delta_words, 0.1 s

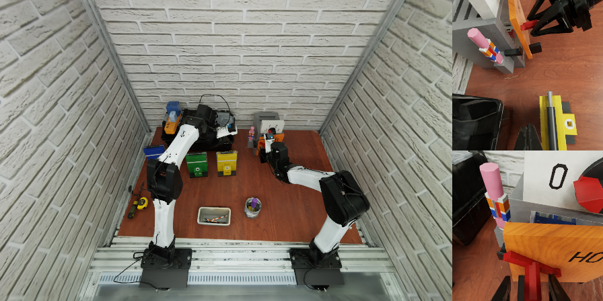R 205 735 599, -16 41 90, 98 -7 21, 34. L 8 664 584, 69 69 23, 8 25 -97, 0. Camera 885, 1 78 62, 100 -1 0

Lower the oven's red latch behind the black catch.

R right 2 down 2 away 2 close 7 L tipaway 0
